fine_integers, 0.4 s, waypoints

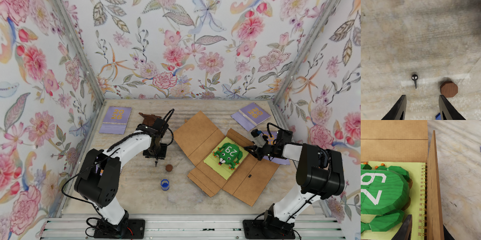R 371 -293 50, 53 61 -59, 74 -67 -1, 26. L 302 169 76, 19 -4 -98, -12 -99 2, 42. Camera -136 65 878, 64 -1 -77, 0 -100 1
37121,-29269,5034,-22933,-10125,-11520,2589,30214,16874,7648,30916,-1897,2947,4196

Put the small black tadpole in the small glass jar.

37125,-29271,5037,-22936,-10110,-11534,2568,30435,18396,1333,31145,-555,2851,4150
